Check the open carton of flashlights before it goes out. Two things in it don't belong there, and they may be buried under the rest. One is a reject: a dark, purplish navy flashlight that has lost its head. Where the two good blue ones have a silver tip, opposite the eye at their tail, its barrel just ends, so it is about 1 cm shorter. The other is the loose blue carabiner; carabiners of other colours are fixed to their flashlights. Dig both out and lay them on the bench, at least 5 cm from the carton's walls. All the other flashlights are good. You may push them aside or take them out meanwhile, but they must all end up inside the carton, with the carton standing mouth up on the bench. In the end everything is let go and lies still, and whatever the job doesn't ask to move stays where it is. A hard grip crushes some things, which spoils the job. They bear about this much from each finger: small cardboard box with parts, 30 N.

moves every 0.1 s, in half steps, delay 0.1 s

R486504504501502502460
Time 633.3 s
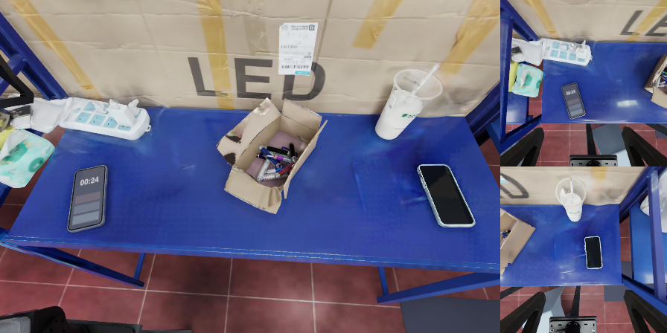C558 R591558303504588548600498495092 L414558315504587550600499495092

R471510507501504502460
R448518516504506502460
R431516522508510502461
R432508524513516501470
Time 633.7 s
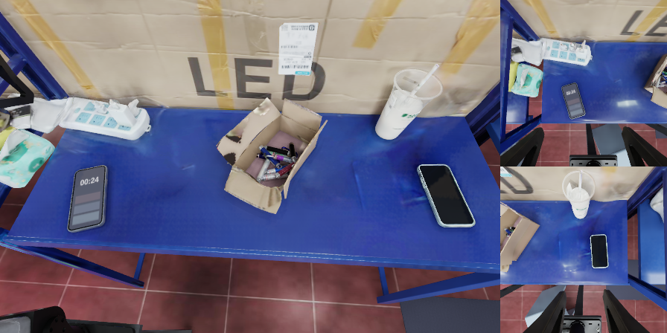C558 R585562304501589545600500497035 L414558315504587550600499495092

R435502525516522502489
R437502528518524502500
R437504528517526503500
R435504529517526503500
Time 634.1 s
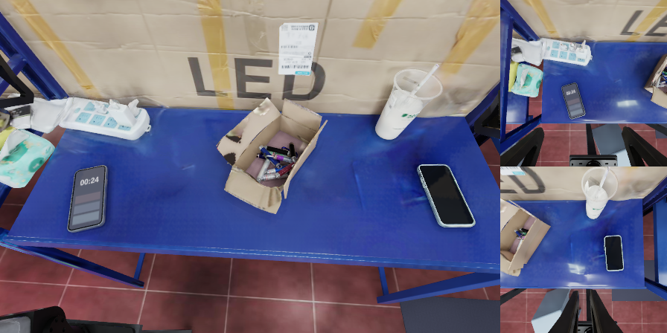C558 R569567307501589546600501495015 L414558315504587550600499495092

R437506532518528505500
R437514535515526504500
R435522539512526504500
R431524541511526502500
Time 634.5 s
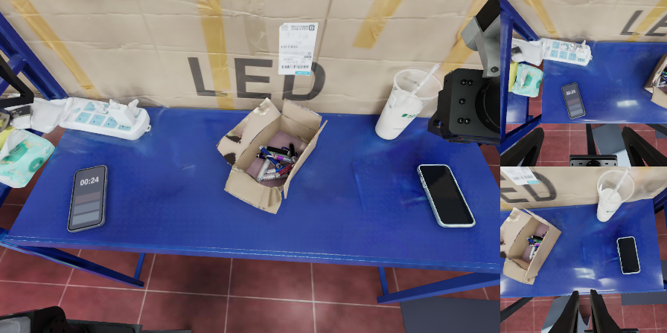C558 R558568309502587549599504489015 L414558315504587550600499495092

R432524538511524502500
R435528536509524503500
R437532535509524503500
R438534534508522504500
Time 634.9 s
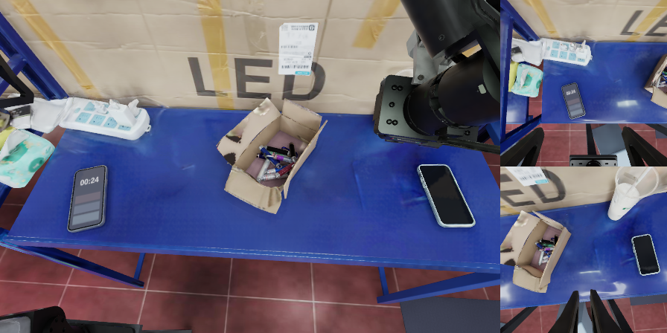C558 R546574314504587550598505483015 L414558315504587550600499495092

R436538533506520506500
R434538535506520506500
R436534533505518504500
R433530533508518504500
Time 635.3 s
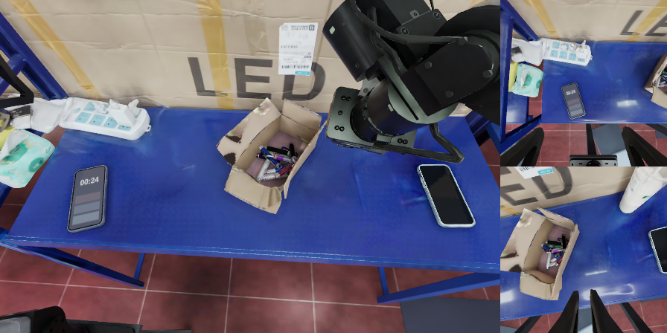C558 R534584317506588546597506476015 L414558315504587550600499495092

R430524535509518506500
R431520537510518508500
R435530536511516505500
R440540533509514503500
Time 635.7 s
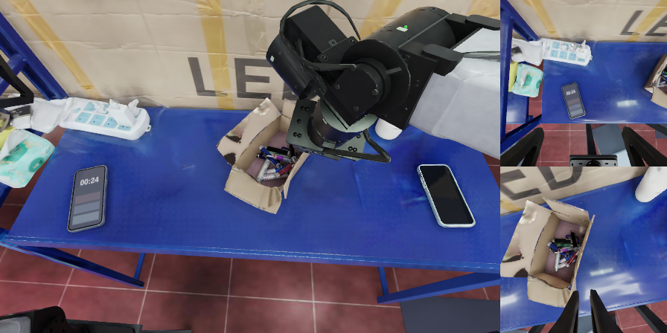C558 R523592320507589545595507471015 L414558315504587550600499495092

R453534527509512503500
R456540527509510503500
R457542526511508502500
R465544523510506501500
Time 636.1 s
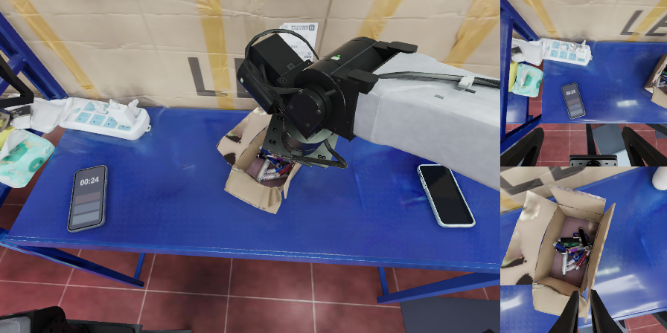C558 R516599323506589545594510468015 L414558315504587550600499495092

R469548518506506498500
R476546514506506498500
R479542512505506497500
R482538509505504497500
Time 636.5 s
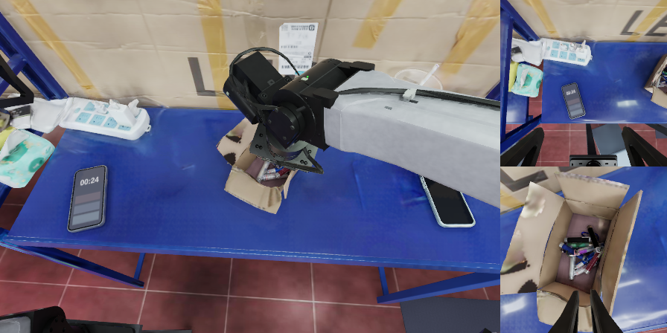C558 R511606325505589546594511467015 L414558315504587550600499495092

R486532507504504495500
R492528506504504495500
R493526504504504495500
R493526504504504495500
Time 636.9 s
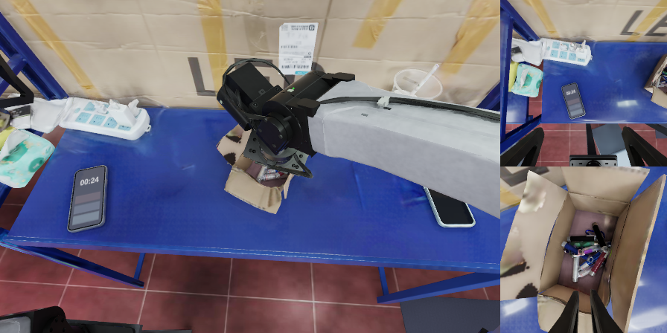C558 R509609325505589546594512467015 L414558315504587550600499495092

R493528504503504493500
R495530503503504493500
R497524502503502493500
R500516500504502492500
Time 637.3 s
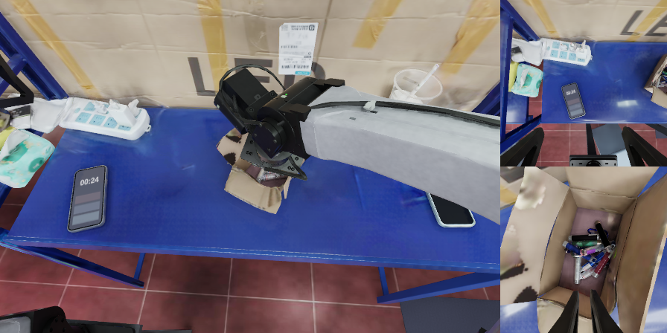C558 R508612326505589546593513466015 L414558315504587550600499495092

R502512499504502492500
R503512498503502491500
R504512499502502492500
R504512499502504492500
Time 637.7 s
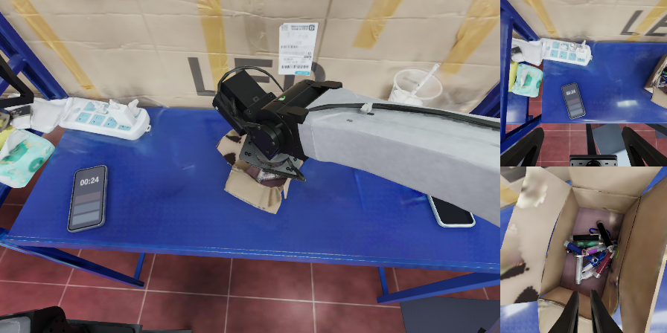C558 R507612326504588547593513467015 L414558315504587550600499495092

R504512499502504492500
R504512499502504492500
R506510501502502492500
R506510501503502493500
R504506499503502493500
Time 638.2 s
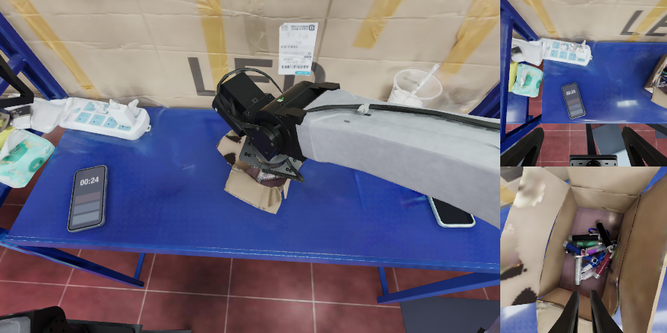C558 R507613326505588546593512466015 L414558315504587550600499495092

R504504499503502493500
R504506499503502493500
R504506499
R503506498
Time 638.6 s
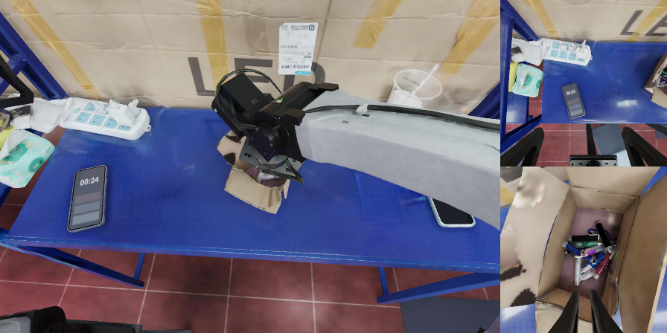C558 R507613326506588547593512466015 L414558315504587550600499495092

R502506499
R502506499
R504506499
R504506499
R504506499
R504506499
R504506499
R502506499
R502504499
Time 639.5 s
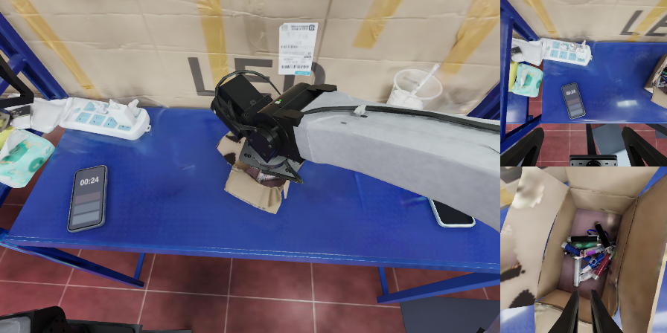C558 R508613326507588548593511466015 L414558315504587550600499495092

hold
hold
hold
R502500503500494500491
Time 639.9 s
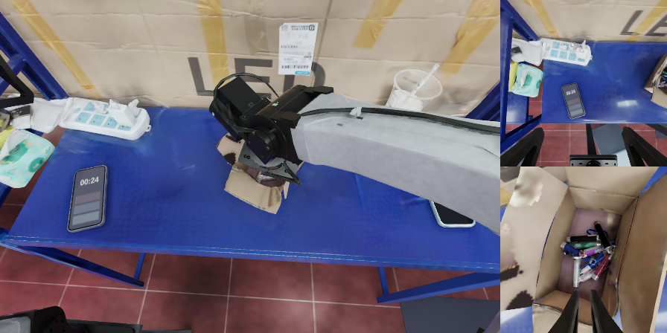C558 R508613326508587548593510466015 L414558315504587550600499495092

R504500507499488498491
R506502516499472498500
R507500524499460498500
R507498532497448499500
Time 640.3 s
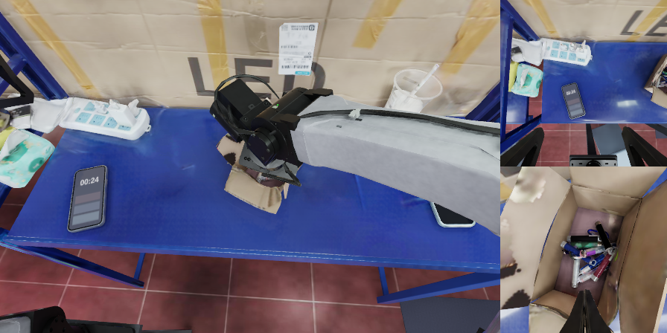C558 R508615326508588548596507471002 L414558315504587550600499495092

R504486538499444503500
R498478540501440504500
R493474536500436507500
R490470536501434509500
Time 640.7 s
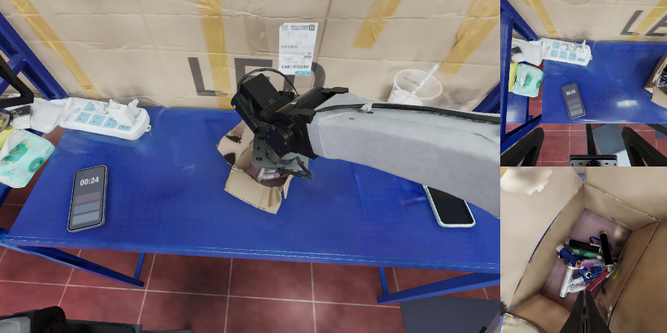C558 R511618331501589545600502493002 L414558315504587550600499495092

R492470534501434509500
R493470533502434506500
R491472533503434505500
R487470535503432501500
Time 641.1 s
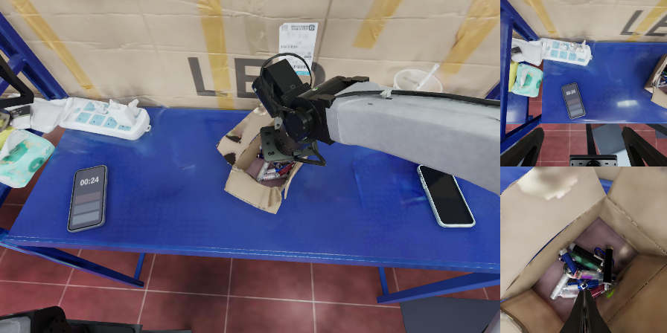C558 R513619336490591540597501523002 L414558315504587550600499495092

R486468541503432498500
R486472541503434493500
R497486528498436489500
R502494521494436487500
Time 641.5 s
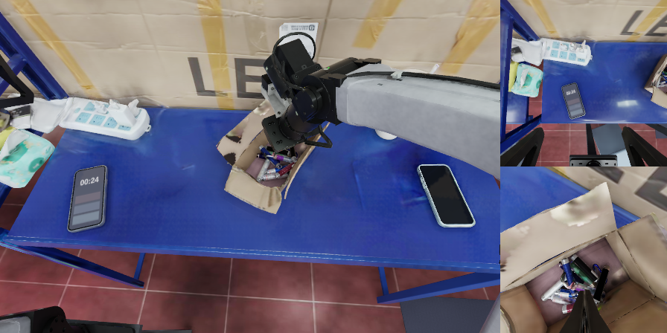C558 R512615342484590540589496546002 L414558315504587550600499495092

R505496518493436486500
R506492520494436487500
R507492517494438487500
R506500513491442487500
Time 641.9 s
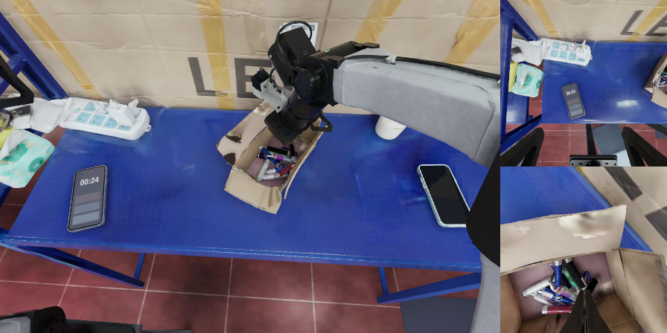C558 R514616347483593533570487570002 L414558315504587550600499495092

R504508509487446487500
R503520501482460491500
R504528492479472494500
R504526485480482499500
